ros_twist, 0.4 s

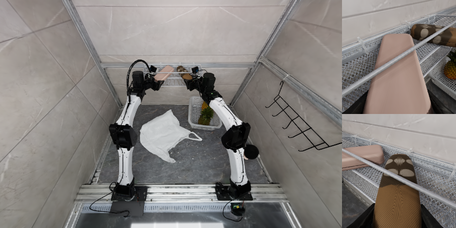R 635 -63 382, 86 51 -6, 51 -84 16, 58. L 634 147 378, 78 -61 -14, -62 -76 -19, 68. Camera -50 64 802, 65 0 -76, 0 -100 0

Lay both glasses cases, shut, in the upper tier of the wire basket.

right_twist: {linear: {x: -0.001, y: 0.001, z: 0.002}, angular: {x: 0.00, y: 0.00, z: 0.00}}
right_gripper: {position: 0.017}
left_twist: {linear: {x: 0.000, y: 0.000, z: -0.001}, angular: {x: 0.00, y: 0.00, z: 0.00}}
left_gripper: {position: 0.028}
